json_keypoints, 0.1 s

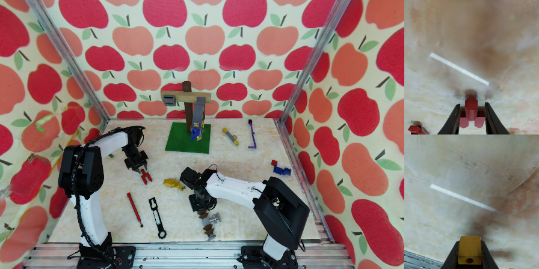R 171 -49 38, -5 9 -99, 35 -93 -11, 24. L 363 254 23, -13 -10 -99, 57 -82 1, 31. Camera -59 -56 798, 65 0 -76, 0 -100 0
{"right": {"points": [177.2, -59.8, 157.0, 163.1, -28.1, 40.1, 178.7, -69.0, 35.4]}, "left": {"points": [378.7, 265.5, 141.7, 377.6, 232.9, 23.4, 348.5, 274.6, 23.2]}}

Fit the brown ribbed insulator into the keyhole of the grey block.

{"right": {"points": [185.0, -66.3, 198.4, 173.8, -37.4, 82.1, 180.9, -55.7, 78.5]}, "left": {"points": [378.8, 264.0, 182.0, 388.5, 213.4, 64.5, 341.2, 290.6, 62.3]}}
